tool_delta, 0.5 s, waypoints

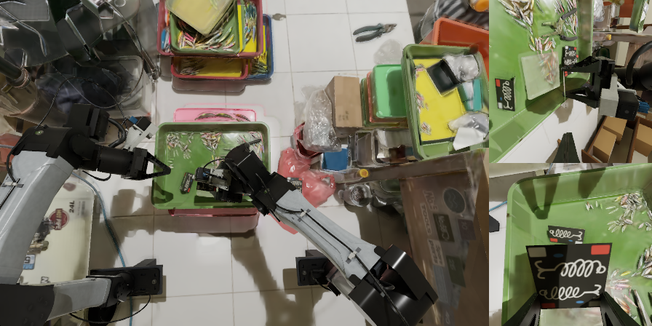R -66 654 59, -68 73 7, 14 3 99, 58. L -182 558 79, 80 60 -9, 60 -80 -6, 0. Camera 726, 3 98 17, 100 -3 0

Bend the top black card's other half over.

R507504498500503500497 L500501506497498499500
